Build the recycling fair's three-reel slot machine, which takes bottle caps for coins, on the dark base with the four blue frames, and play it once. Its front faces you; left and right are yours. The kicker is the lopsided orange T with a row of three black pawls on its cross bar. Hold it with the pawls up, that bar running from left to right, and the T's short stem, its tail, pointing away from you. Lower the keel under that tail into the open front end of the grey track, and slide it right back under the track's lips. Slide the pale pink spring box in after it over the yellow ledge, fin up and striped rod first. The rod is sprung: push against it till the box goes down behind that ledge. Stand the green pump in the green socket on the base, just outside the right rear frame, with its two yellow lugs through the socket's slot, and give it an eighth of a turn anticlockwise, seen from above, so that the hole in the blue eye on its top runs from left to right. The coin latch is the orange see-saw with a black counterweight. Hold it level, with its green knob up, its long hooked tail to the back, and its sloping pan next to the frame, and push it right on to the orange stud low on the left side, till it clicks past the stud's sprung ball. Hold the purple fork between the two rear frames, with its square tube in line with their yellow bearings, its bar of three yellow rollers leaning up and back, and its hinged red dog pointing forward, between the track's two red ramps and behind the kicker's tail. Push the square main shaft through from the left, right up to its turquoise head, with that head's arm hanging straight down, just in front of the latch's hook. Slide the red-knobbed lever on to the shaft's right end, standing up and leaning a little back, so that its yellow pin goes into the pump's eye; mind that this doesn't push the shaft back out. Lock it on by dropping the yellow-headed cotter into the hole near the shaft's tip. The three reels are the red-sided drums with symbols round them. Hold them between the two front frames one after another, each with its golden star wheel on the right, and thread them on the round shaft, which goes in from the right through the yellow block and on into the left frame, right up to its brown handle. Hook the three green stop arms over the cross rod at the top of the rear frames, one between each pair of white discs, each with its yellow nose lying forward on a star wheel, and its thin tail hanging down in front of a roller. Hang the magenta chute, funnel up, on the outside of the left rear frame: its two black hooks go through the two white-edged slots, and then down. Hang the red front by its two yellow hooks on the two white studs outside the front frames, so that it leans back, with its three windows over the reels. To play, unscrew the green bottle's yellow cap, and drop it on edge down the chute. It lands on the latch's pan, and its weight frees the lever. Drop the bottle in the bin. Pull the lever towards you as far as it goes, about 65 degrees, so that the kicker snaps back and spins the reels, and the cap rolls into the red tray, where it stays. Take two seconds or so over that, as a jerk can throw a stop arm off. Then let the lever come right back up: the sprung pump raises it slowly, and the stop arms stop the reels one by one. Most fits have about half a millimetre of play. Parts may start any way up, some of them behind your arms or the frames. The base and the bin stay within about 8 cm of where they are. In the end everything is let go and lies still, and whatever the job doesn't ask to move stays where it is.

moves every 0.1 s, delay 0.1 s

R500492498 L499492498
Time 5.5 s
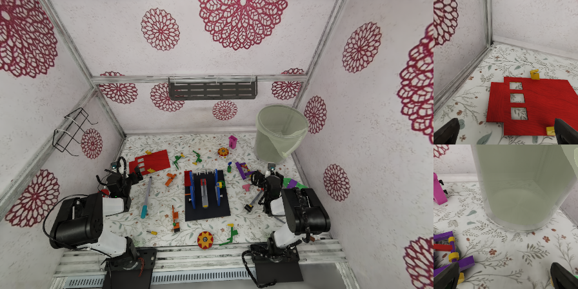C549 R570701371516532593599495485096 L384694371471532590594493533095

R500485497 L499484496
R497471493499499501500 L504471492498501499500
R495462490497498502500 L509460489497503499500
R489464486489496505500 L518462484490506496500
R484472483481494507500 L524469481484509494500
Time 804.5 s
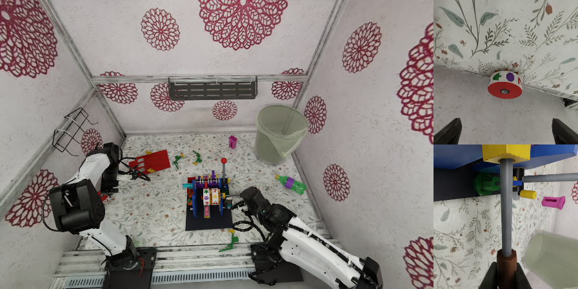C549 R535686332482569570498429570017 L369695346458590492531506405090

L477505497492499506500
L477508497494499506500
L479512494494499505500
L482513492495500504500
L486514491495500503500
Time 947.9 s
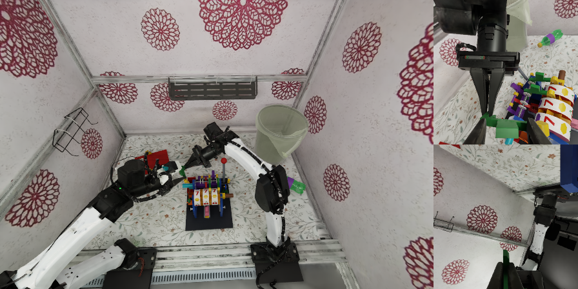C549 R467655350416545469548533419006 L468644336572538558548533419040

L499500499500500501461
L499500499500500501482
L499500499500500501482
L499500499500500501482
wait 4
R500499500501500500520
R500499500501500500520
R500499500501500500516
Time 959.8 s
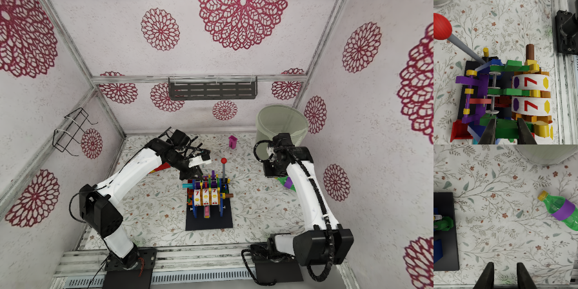C549 R561665347499594533600500504025 L486665343563577494508485401020

L499503499
L499503498
L499503498
L499503499
L500503499
L500503499
L500503499
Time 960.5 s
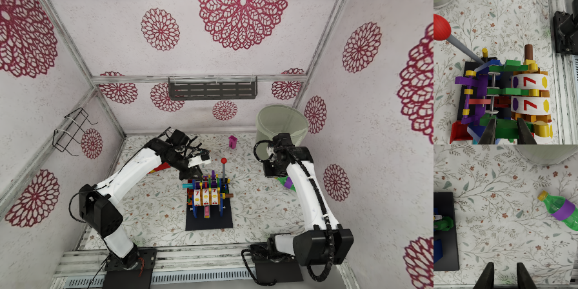C549 R561665347499594533600500504025 L485665343564576493507485401020

L500502499
hold
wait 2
L500502498499500501509
L501503497
L501506497
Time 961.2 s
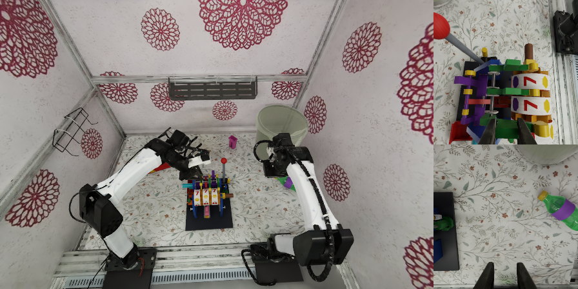C549 R561665347499594533600500504025 L485666343564576493507485401020

L500508498500501501500
L500508498
L500507498
L500507498
L500507498
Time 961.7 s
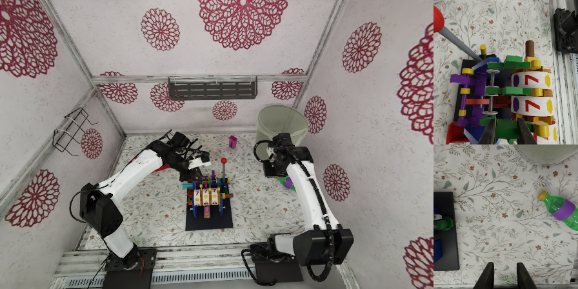C549 R561665347499594533600500504025 L485669342564577492507484402020

L500506498
L500505498
L500504499
L500503499
L500503499
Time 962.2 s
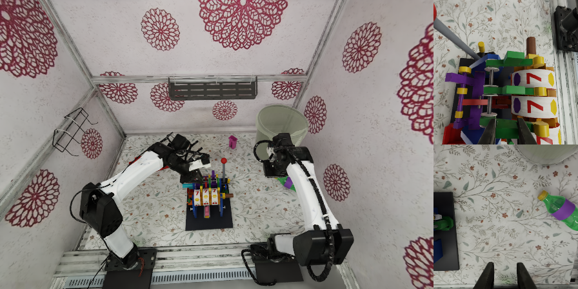C549 R561665347499594533600500504025 L485671342564576491507483402020

L500503499
L500503499
L500503499
L500503499
L499503499
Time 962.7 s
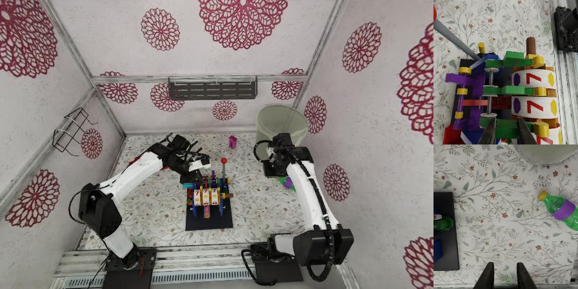C549 R561665347499594533600500504025 L485671342565576492506484402020

L499503499
L499503499
L500503499
L499503500501501502514
L499503500501501502514
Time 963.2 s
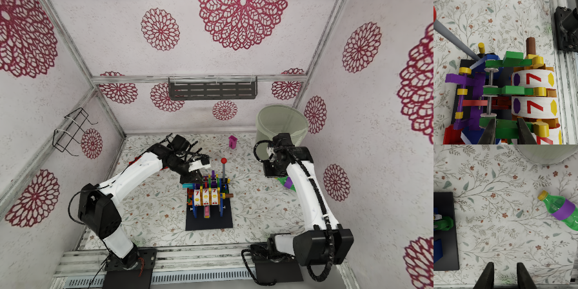C549 R561665347499594533600500504025 L486672341565576492506484401022

L499501502501500501509
L498499506
L498499505
L498499505
L499499504
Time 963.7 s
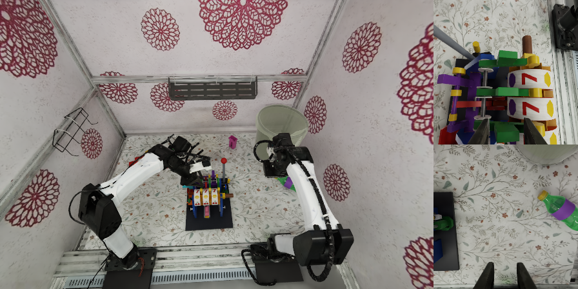C549 R561665347499594533600500504025 L486672340564577490505483402033

L499499504
L499498504
L500498503
L500498503
L501498502
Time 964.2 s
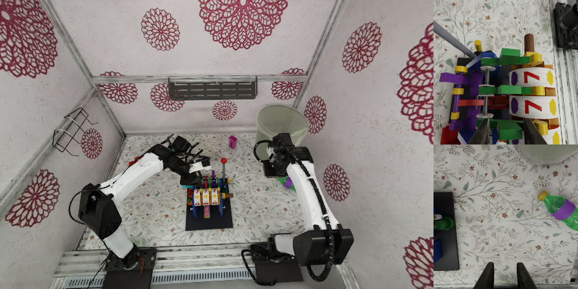C549 R561665347499594533600500504025 L485673341563577491505484401033

L501498501
L501498501
L501497501
L501497501
L501498501
L501498501
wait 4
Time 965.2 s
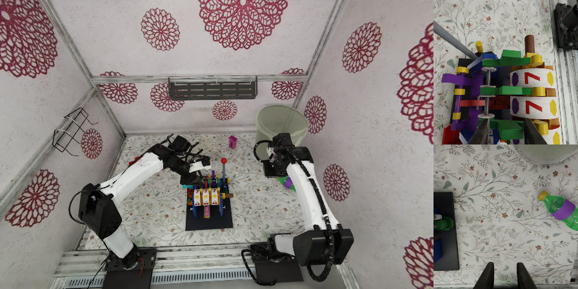C549 R561665347499594533600500504025 L486672341564577491505485401033

hold
R491503506502499501506 L497497501
R482507512504497501506 L495495503
R473511521507496502508 L491491503500499500500
R469512530511496503506 L488489501
R469510535513497503500 L487489498
R470509540515497504506 L484484496
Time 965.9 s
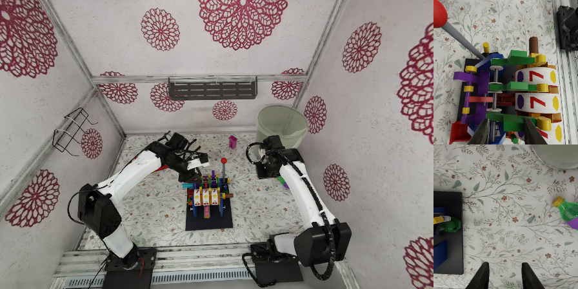C549 R552670349495594534599502510035 L484669344564577494507487401034

R471508544517497504506 L481480495
R473508544518497504500 L480478493
R474508546519497505506 L478485491496496502500
R475507549520496505506 L476494488494491503500
R477506550520496505500 L474499487494488503500
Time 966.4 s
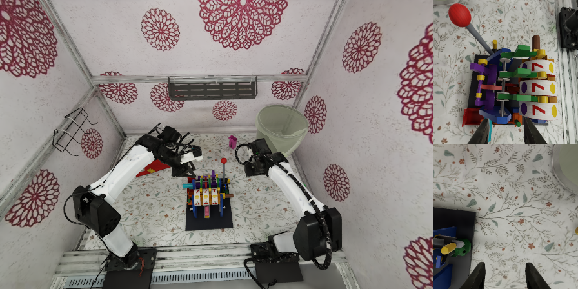C549 R541680361488588546598504517045 L476662346563577497511488401034

R478506552521495506506 L471501487494484504500
R479505553522494506506 L470502489494482505500
R481503552523493506500 L472503492495482506500
R481502554523491506500 L472504495495481506500
R481501555524490507500 L471505496495481506500
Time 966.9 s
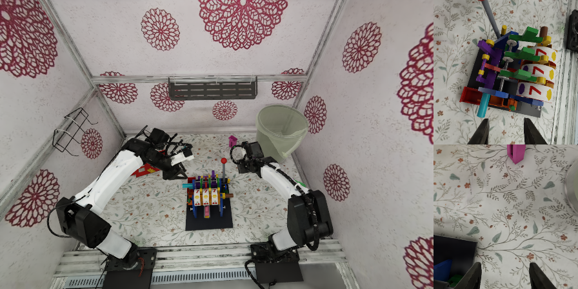C549 R536689374483581556597505522051 L467662344560580505528485405034

R481500554524490507500 L471506496495481505500
R484500554525490507500 L471506495496481505500
R486498555526490506500 L471506495496480506500
R487496554526490506500 L473505496496481505500
R491495554526490506500 L472505497496480505500
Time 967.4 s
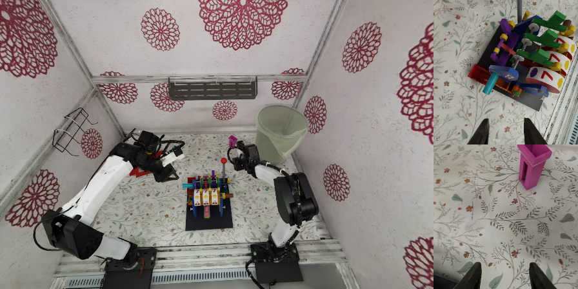C549 R530700389472569566594507532051 L457662343553583515549483415034

R494494553527489507500 L471507496496480506500
R496492552527490506500 L471507495496481506500
R500488553528489506500 L468506495496479506500
R502483555529489506500 L464507495495476506500
R501473547527490505500 L471508493495481506500
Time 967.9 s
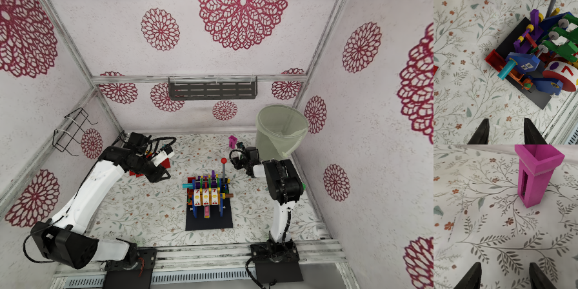C549 R531712403462557573591507541051 L447662344544586525569485429034

R503473542525491505500 L470509492494480506500
R504474538524490504500 L467510491493478507500
R508479540523491504500 L460510491493474507500
R513485536521492503500 L457510491493472508500
R508482526518493502500 L457510490493471508500
